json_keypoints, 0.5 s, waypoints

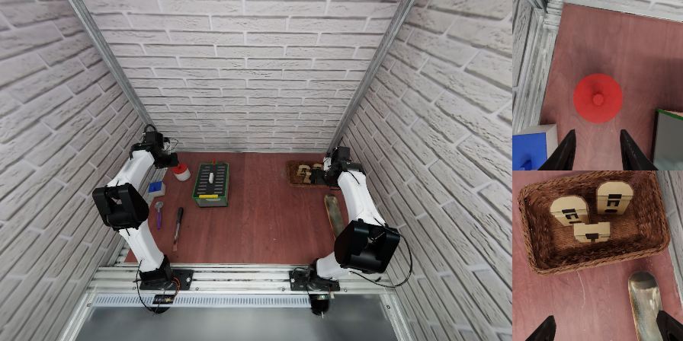R 386 -383 190, 45 -8 -89, -16 -99 1, 94. L 513 394 159, 49 9 -87, 18 -98 0, 44. Camera -52 -55 810, 62 -1 -78, 0 -100 1
{"right": {"points": [332.1, -373.9, 296.6, 395.2, -326.8, 189.5, 377.1, -439.7, 190.2]}, "left": {"points": [453.7, 383.8, 262.6, 518.5, 363.0, 158.7, 507.2, 425.9, 158.7]}}

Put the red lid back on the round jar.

{"right": {"points": [332.4, -374.3, 296.6, 395.5, -326.7, 189.6, 377.1, -439.8, 189.8]}, "left": {"points": [425.0, 378.6, 289.3, 495.0, 358.1, 188.6, 483.8, 421.6, 188.6]}}
